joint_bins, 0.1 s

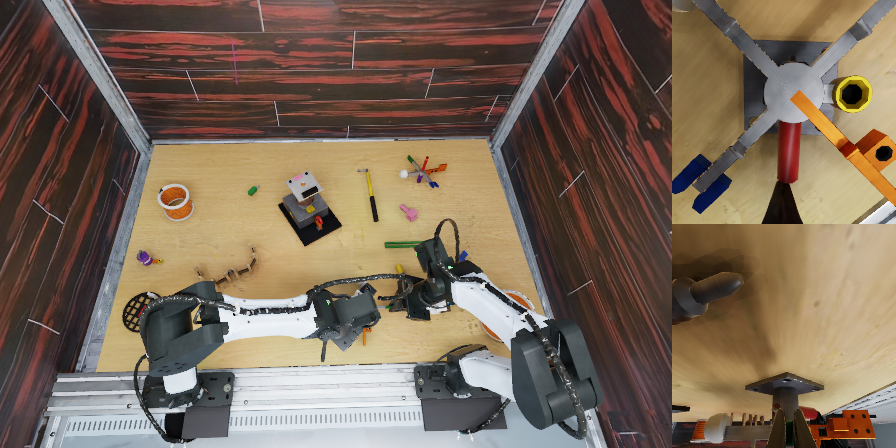R joints 17 71 31 -39 -29 110, 168 -171 46, 1 51 -86, -100 2 0, 6. L joints -74 105 65 -35 -8 -27, 127 -47 35, 19 -19 -96, -72 -69 -1, 0. Camera -108 -8 936, 50 -3 -86, -3 -100 1

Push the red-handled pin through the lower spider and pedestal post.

128 128 128 128 128 128 0 128 127 128 128 128 128 0
